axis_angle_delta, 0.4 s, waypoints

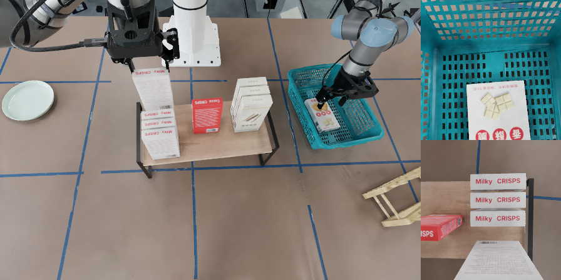R 472 -99 374, 0 1 -100, 7 -100 -1, 76. L 397 524 75, 17 1 -98, 12 -99 1, 87. Camera 849 -7 798, -41 8 -91, 7 100 5

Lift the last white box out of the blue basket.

right rotation: 0.16 -0.22 -0.96 0.1; gripper: 7.6
left position: -0.1 0.0 -4.6; rotation: 0.82 0.30 -0.48 0.5; gripper: 8.8
